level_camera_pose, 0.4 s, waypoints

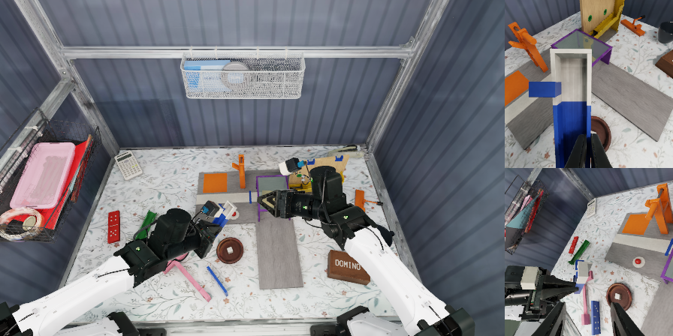R 33 630 402, -81 41 42, 59 65 48, 40. L -107 727 365, 58 57 58, 69 3 -72, 3. Camera 925, -1 78 63, 100 1 0
R508658351419541542559565548040 L473682341558557558569503428003

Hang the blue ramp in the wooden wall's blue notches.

L483674346566544560568498427000
